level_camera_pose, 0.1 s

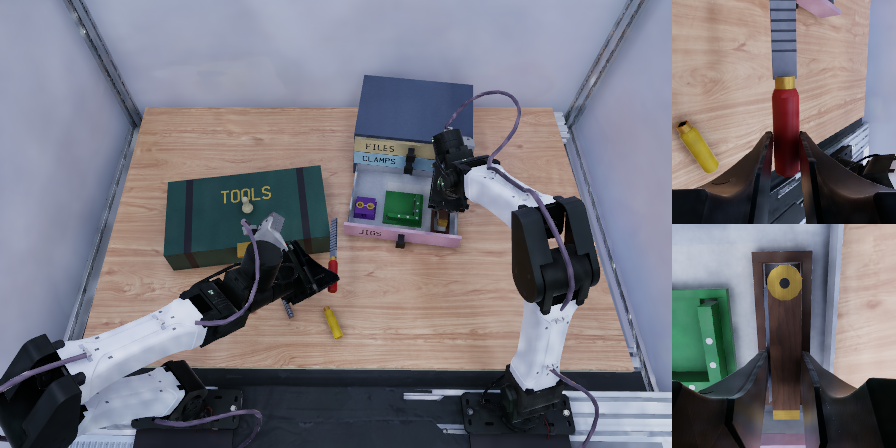R 229 922 608, 8 86 50, 99 0 -17, 23. L -27 829 388, 62 50 61, 63 -78 -1, 19. Camera 974, -1 85 52, 100 1 0
R557730402508586550599500483023 L493707347562550561563422499019

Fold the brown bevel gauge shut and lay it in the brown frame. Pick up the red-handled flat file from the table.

R557732402507587549599501484000 L493707347562550561563422499000
